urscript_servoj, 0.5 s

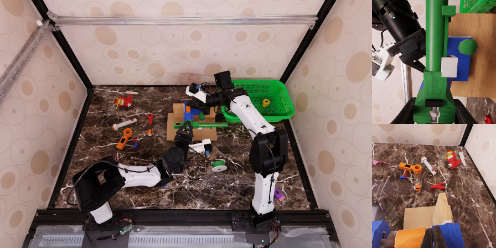R joints 23 117 105 -39 -51 -50, 447 -30 217, 14 86 -49, 99 -11 8, 0. L joints -59 101 45 57 -44 90, 336 -23 208, 97 -25 2, 2 0 -100, 42. Camera -89 -15 912, 53 0 -85, 0 -100 0
servoj([0.4034, 2.0460, 1.8387, -0.6860, -0.8940, -0.8767]) # right
rq_move(255) # right
servoj([-1.0365, 1.7642, 0.7828, 0.9898, -0.7660, 1.5794]) # left
rq_move(137) # left

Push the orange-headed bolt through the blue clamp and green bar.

servoj([0.4175, 2.0147, 1.7830, -0.7014, -0.8842, -0.8712]) # right
rq_move(255) # left
